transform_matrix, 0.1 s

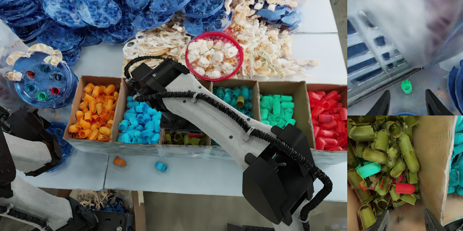R 271 2 156, 4 -26 -96, -9 -96 26, 48. L 267 530 86, 40 81 -42, 90 -44 -1, 48. Camera 60 1 777, 36 7 -93, 9 -99 -4
right matrix: 0.995 -0.092 0.039 0.271 -0.079 -0.962 -0.261 0.002 0.062 0.256 -0.965 0.156; gripper: 0.048
left matrix: 0.194 0.897 0.398 0.267 0.376 -0.443 0.814 0.530 0.906 -0.009 -0.423 0.086; gripper: 0.048

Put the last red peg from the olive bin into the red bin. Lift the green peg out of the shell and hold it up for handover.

right matrix: 0.995 -0.093 0.039 0.271 -0.079 -0.962 -0.260 0.002 0.062 0.256 -0.965 0.156
left matrix: 0.199 0.896 0.397 0.266 0.380 -0.444 0.812 0.529 0.903 -0.011 -0.429 0.085; gripper: 0.049
